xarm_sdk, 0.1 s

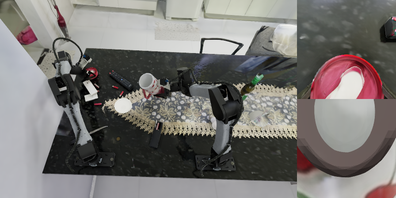R 387 4 104, 9 94 -34, 96 2 29, 77. L 552 449 37, 50 -45 -74, -63 -78 5, 87. Camera -176 44 892, 53 0 -85, 3 -100 2
right.set_servo_cartesian([387.1, 4.2, 103.8, 139.9, -63.3, 128.0])
right.set_gripper_position(700)
left.set_servo_cartesian([552.4, 448.8, 37.4, 176.3, -42.2, -36.5])
left.set_gripper_position(793)

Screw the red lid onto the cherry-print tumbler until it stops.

right.set_servo_cartesian([387.0, 4.2, 103.8, 139.9, -63.3, 128.1])
right.set_gripper_position(329)
left.set_servo_cartesian([551.2, 443.5, 69.3, 178.3, -43.2, -37.9])
left.set_gripper_position(416)
